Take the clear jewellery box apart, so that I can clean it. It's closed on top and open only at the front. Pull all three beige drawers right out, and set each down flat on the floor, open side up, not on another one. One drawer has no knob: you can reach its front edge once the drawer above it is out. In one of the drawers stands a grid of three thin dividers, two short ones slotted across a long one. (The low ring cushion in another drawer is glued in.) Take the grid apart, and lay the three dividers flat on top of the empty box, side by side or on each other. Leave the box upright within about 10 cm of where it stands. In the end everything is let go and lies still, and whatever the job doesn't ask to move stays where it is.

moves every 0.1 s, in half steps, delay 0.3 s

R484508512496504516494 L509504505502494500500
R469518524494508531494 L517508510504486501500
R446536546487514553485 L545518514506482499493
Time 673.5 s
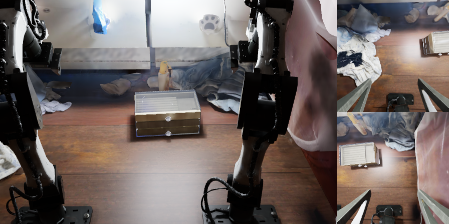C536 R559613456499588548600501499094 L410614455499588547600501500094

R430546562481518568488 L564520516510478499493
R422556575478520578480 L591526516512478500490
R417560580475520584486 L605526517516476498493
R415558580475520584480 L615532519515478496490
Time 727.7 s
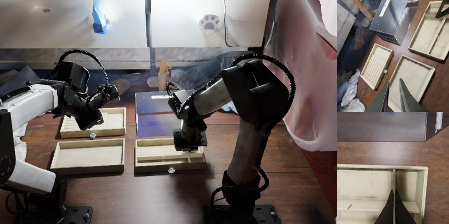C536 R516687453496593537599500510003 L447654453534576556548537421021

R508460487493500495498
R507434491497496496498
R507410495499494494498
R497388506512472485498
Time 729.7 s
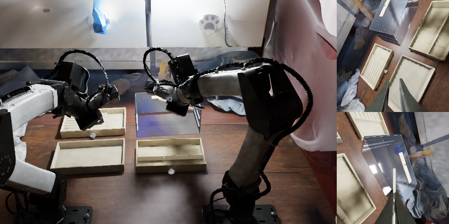C536 R503654477472567569523435572003 L447654453534576556548537421021

R463480566533464494498
R471484551522480501498
R477490541515490506498
R480484530513494508498
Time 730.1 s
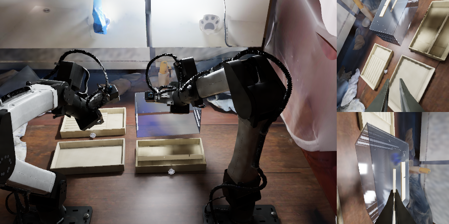C536 R500659485463564568498427568003 L447654453534576556548537421021

R485482522509496507498
R488482517507496505498
R488482515505498505498
R488482513505498505498
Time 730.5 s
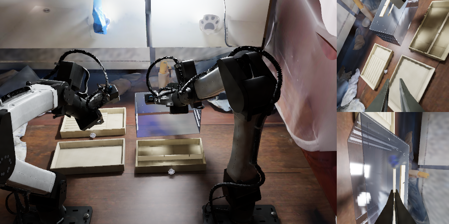C536 R498661489459560569494423564003 L447654453534576556548537421021

R488482513505498505498
R488482513505498505498
R491482511505498505498
R493482509505498505498
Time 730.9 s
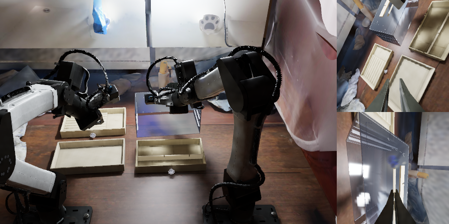C536 R498661489459560569494423564003 L447654453534576556548537421021

R495484505
R498490504
R500494502
R500496502
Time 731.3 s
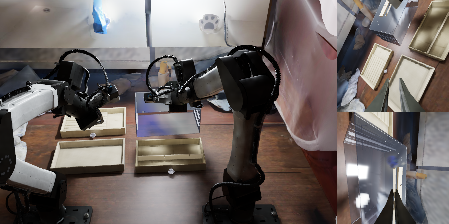C536 R497660490457558569494422562003 L447654453534576556548537421021

hold
hold
R500504500
R502510502
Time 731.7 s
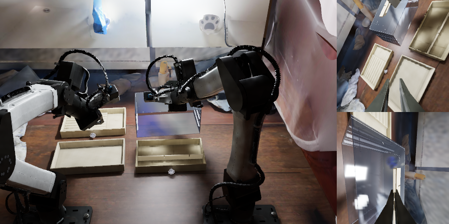C536 R497659491457557570495421562003 L447654453534576556548537421021

R502510500500502500514
R502514496498502498508
R503516494
R505516495
R505514478494502497500
R507514465494502497500
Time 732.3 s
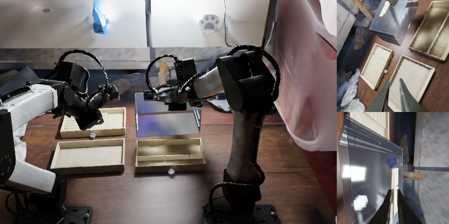C536 R497658491456556570495420560011 L447654453534576556548537421021

R513512443492500497500
R520508426491500495500
R537482416490502499500
R554474410488506500500
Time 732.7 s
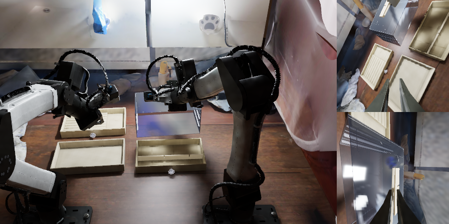C536 R498660489457557570495421562011 L447654453534576556548537421021

R585486418476528513500 L511506495494502501500
R606506427464546526500 L523512493490504503500
R625530437456560533506 L550524484481514506500
R627542436451562536506 L573536481471520506500
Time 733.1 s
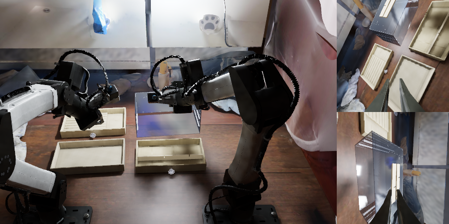C536 R503651480457554572499420560011 L447654453534576556548537421021

R627544436451562538508 L596540476463528509505
R623542435453562540505 L608538473458530511505
R619540435455562541507 L617540469456534513500
R615540434454560543505 L618544463454536514500
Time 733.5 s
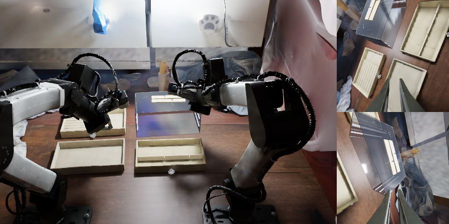C536 R525650476471558576532431565017 L458659450539582542536528411023

R609536437456558541506 L604542463458532513500
R600528444463554538500 L594536462460530511500
R574508461474540529500 L569526468469520508500
R556498475483530522500 L554520475475516509500
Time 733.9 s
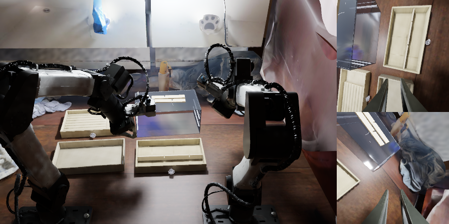C536 R548653470486566574565450557025 L478666448539590518515513402025

R523504479486516514500 L529514477481508508500
R503514480486506512500 L513508479483504506500
R489518478487502510500 L503508478485502506500
R490516481489500509500 L501506480485502506500
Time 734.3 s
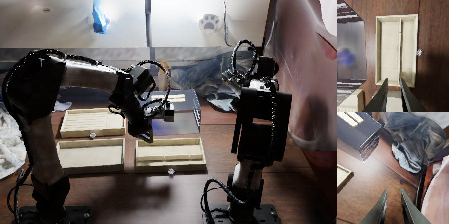C536 R561651468495569572580459544027 L488669447539592507505505400025

R490514483489502507500 L502506482485502506500
R492514483489500507500 L502506482487502504500
R492510485491500505500 L500508482489502505500
R493506489494500503500 L498506482491500505500
